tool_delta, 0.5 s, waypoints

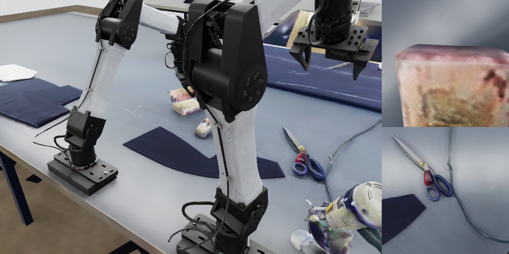R 284 209 603, 31 87 38, 78 -1 -63, 95. L -3 451 1063, 19 97 16, 30 10 -95, 61. Camera 535, 0 50 87, 100 0 0

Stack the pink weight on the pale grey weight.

R500500500 L473504530497489498467
